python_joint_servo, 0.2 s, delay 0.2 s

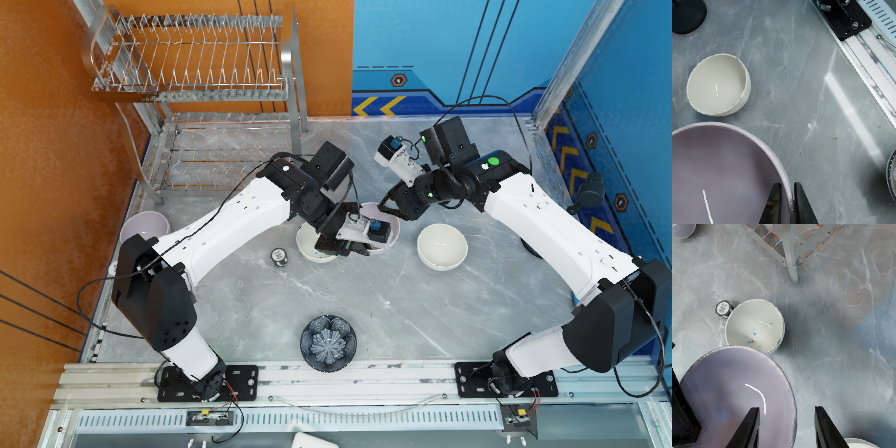R joints 28 85 78 -48 -21 -12, 305 -68 215, 30 56 -77, 76 -63 -16, 35. L joints -42 96 84 -58 34 69, 214 -17 184, -16 -62 -77, -90 42 -15, 8. Camera -134 35 862, 51 0 -86, -1 -100 -1
right.servo_j([0.497, 1.482, 1.363, -0.840, -0.372, -0.204])
right.gripper.move(0.035)
left.servo_j([-0.739, 1.670, 1.471, -1.005, 0.596, 1.201])
left.gripper.move(0.008)

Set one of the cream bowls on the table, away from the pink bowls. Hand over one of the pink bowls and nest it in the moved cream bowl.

right.servo_j([0.500, 1.478, 1.361, -0.833, -0.350, -0.199])
right.gripper.move(0.036)
left.servo_j([-0.738, 1.670, 1.461, -1.018, 0.602, 1.204])
left.gripper.move(0.000)
